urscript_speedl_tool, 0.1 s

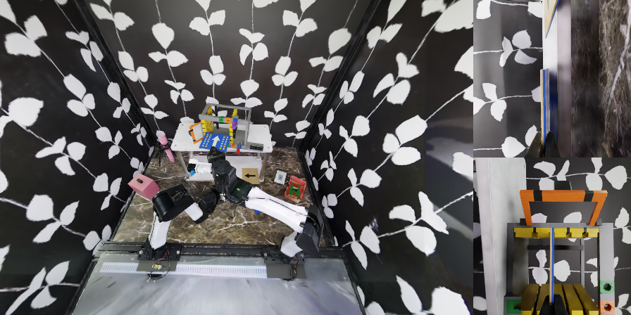R -90 494 452, -29 0 96, 1 -100 0, 3. L -63 829 483, 37 13 92, 0 99 -14, 3. Camera 908, 2 77 64, 100 -2 0

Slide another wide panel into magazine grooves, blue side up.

speedl(in_tool([0.000, 0.000, 0.000, 0.00, 0.00, 0.00]), a=5) # right
rq_move(255) # right
speedl(in_tool([0.013, -0.048, -0.026, 0.00, 0.00, 0.00]), a=5) # left
rq_move(255) # left
